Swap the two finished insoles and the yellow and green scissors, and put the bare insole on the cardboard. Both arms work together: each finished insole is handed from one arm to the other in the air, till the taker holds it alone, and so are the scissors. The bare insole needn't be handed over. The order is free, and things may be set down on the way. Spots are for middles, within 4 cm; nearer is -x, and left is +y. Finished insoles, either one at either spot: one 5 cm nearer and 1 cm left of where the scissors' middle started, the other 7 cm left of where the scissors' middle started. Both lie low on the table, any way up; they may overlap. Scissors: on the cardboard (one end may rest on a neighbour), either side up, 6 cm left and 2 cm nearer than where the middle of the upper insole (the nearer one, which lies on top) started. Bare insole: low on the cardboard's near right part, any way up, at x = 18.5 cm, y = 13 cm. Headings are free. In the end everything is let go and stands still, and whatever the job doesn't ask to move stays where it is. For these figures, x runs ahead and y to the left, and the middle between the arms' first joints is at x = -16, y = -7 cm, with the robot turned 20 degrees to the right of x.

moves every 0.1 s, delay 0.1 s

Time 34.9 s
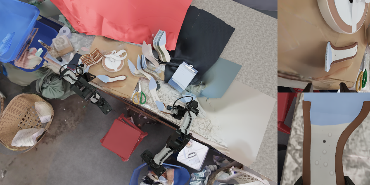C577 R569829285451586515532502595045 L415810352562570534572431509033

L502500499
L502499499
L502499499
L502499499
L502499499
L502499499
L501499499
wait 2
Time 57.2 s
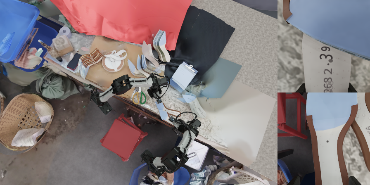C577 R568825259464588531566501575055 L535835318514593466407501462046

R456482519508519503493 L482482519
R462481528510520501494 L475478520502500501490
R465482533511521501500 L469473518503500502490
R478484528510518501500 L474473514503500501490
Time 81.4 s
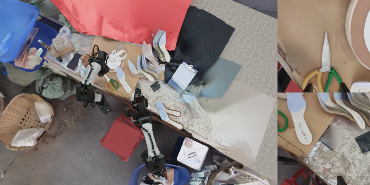C577 R502789307488572568598499518030 L434813361496600505575500566033

hold
hold
hold
hold
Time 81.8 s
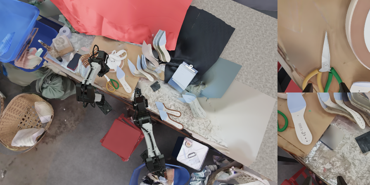C577 R502789307488572568598499518030 L434813361496600505576500566033

hold
hold
hold
hold
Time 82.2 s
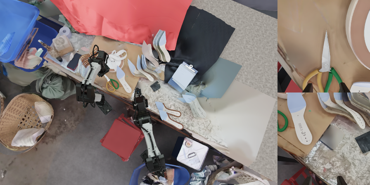C577 R502789307488572568598499518030 L434813361496600505575500566033

done
